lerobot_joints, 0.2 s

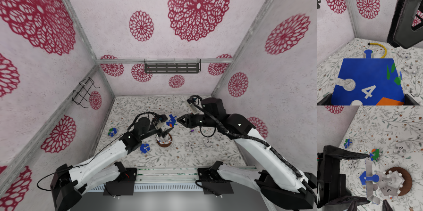R joints 37 68 83 -54 -18 28, 223 -62 337, 40 69 -60, 45 -72 -53, 30. L joints -47 64 45 6 12 10, 236 -1 285, 50 -84 -22, -86 -48 -13, 80. Camera -56 59 799, 64 0 -77, 0 -100 0
{"right_j1.pos": 37.2, "right_j2.pos": 68.1, "right_j3.pos": 83.0, "right_j4.pos": -53.7, "right_j5.pos": -18.2, "right_j6.pos": 27.9, "right_grip.pos": 32, "left_j1.pos": -46.5, "left_j2.pos": 63.7, "left_j3.pos": 44.8, "left_j4.pos": 5.8, "left_j5.pos": 12.4, "left_j6.pos": 9.7, "left_grip.pos": 85}

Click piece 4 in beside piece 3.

{"right_j1.pos": 37.6, "right_j2.pos": 68.8, "right_j3.pos": 80.3, "right_j4.pos": -50.7, "right_j5.pos": -19.6, "right_j6.pos": 26.9, "right_grip.pos": 32, "left_j1.pos": -46.9, "left_j2.pos": 63.7, "left_j3.pos": 44.9, "left_j4.pos": 5.8, "left_j5.pos": 12.4, "left_j6.pos": 9.7, "left_grip.pos": 42}
